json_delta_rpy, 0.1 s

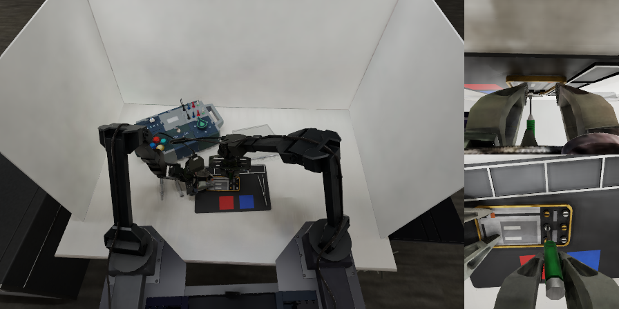R 283 -10 87, -1 -2 -100, -11 -99 2, 13. L 301 72 18, 8 -78 -62, 100 8 2, 34. Camera -193 10 961, 55 -3 -84, -5 -100 0

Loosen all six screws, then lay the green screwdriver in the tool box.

{"right": {"position": {"x": 0.6, "y": -0.1, "z": 0.4}, "rotation": {"roll": -0.2, "pitch": 0.3, "yaw": -2.0}, "grip": 0.00}}
